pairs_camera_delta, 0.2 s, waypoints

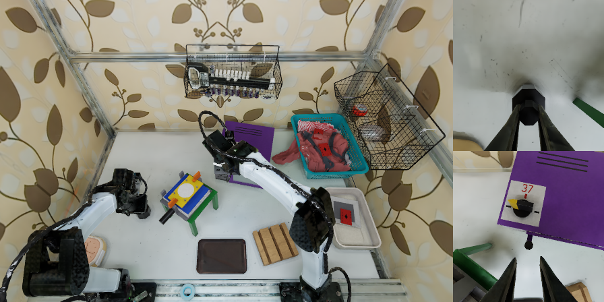R 11 53 873, 1 10 99, 100 0 -1, 32. L -338 218 925, 2 36 93, 100 -2 -1, 24. Camera 907, -1 -63 -78

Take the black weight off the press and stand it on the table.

R: position x=+1 y=+1 z=+2 rotation rx=+0.1 ry=+1.2 rz=-0.1 grip=+1 | L: position x=-2 y=-17 z=+16 rotation rx=+5.4 ry=-0.2 rz=+0.2 grip=-24
